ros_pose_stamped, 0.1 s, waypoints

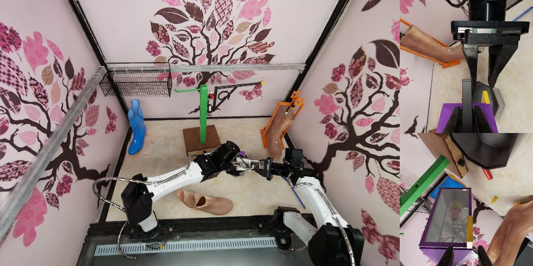R 230 -191 203, 41 81 -41, -77 6 -64, 24. L 223 -136 264, 36 -78 -52, -78 6 -63, 18. Camera -137 84 911, 64 -3 -77, -4 -100 0
right_pose: {position: {x: 0.2301, y: -0.1909, z: 0.2027}, orientation: {x: -0.678, y: 0.496, z: 0.088, w: 0.535}}
right_gripper: {position: 0.0237}
left_pose: {position: {x: 0.2228, y: -0.1359, z: 0.2640}, orientation: {x: 0.485, y: -0.724, z: 0.484, w: 0.078}}
left_gripper: {position: 0.0178}

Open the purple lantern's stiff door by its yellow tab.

right_pose: {position: {x: 0.2272, y: -0.1866, z: 0.2033}, orientation: {x: -0.673, y: 0.493, z: 0.108, w: 0.541}}
right_gripper: {position: 0.0245}
left_pose: {position: {x: 0.2215, y: -0.1354, z: 0.2622}, orientation: {x: 0.486, y: -0.724, z: 0.484, w: 0.074}}
left_gripper: {position: 0.0000}
